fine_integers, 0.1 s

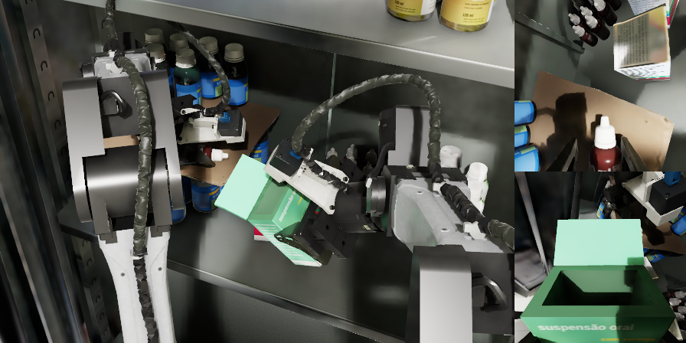R 300 104 173, 25 80 -54, 94 -6 34, 76. L 420 291 134, 62 -35 -71, -79 -25 -56, 42. Camera -271 -94 709, 72 32 -62, 40 -92 0
30015,10362,17341,-16362,-18370,-12157,7648,42041,29143,13351,-20895,18166,-11211,4175

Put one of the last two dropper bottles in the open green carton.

30023,10366,17366,-16354,-18375,-12172,6881,42167,29043,13922,-21010,17398,-9136,4282
